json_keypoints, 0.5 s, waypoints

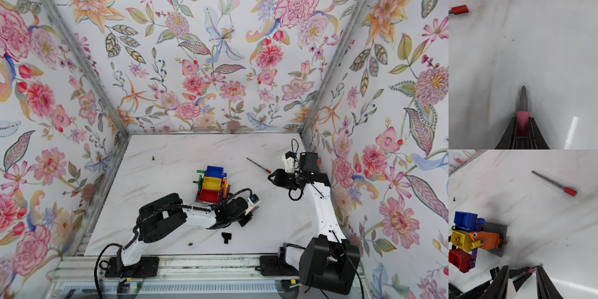R 300 -277 189, 50 43 -75, 0 -86 -50, 31. L 227 -190 19, 39 -67 -63, -86 -50 0, 14. Camera -120 -61 901, 64 0 -77, -1 -100 0
{"right": {"points": [239.7, -329.1, 278.2, 300.1, -254.9, 201.5, 300.1, -299.0, 175.8]}, "left": {"points": [180.8, -109.4, 94.8, 212.8, -198.1, 18.6, 242.0, -181.1, 18.6]}}

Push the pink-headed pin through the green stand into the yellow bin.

{"right": {"points": [239.8, -329.1, 278.2, 300.2, -254.9, 201.4, 300.1, -299.0, 175.7]}, "left": {"points": [168.4, -67.0, 239.2, 204.6, -151.6, 161.6, 222.3, -142.3, 162.3]}}
